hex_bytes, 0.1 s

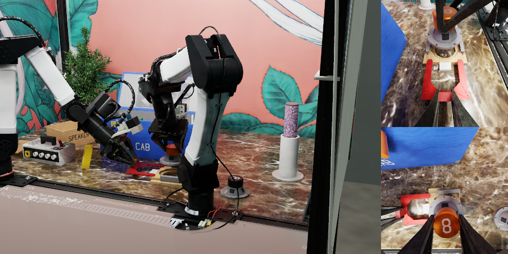R -49 426 1269, 16 91 38, 93 -1 -36, 42. L -171 480 1305, 75 62 -23, -30 0 -96, 22. Camera 518, 0 27 96, 100 0 0

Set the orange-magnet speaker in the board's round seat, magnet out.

7EC80082A800800800FFF800800800800800800FFF
